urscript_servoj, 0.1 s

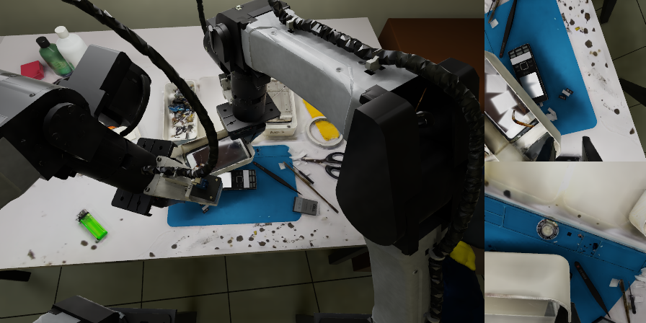R joints 32 125 112 -77 -2 8, 353 0 92, -3 2 -100, 41 -91 -3, 2. L joints -18 72 62 -68 19 87, 208 105 157, 8 -37 -92, -95 25 -18, 23. Camera 52 -3 549, 48 2 -88, 2 -100 -1
servoj([0.5671, 2.1868, 1.9541, -1.3516, -0.0300, 0.1384]) # right
rq_move(250) # right
servoj([-0.3074, 1.2545, 1.0789, -1.1949, 0.3374, 1.5179]) # left
rq_move(193) # left

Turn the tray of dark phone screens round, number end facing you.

servoj([0.5658, 2.1381, 1.9596, -1.3516, -0.0238, -0.1262]) # right
rq_move(255) # right
servoj([-0.3451, 1.2739, 1.0692, -1.2033, 0.3617, 1.5650]) # left
rq_move(197) # left
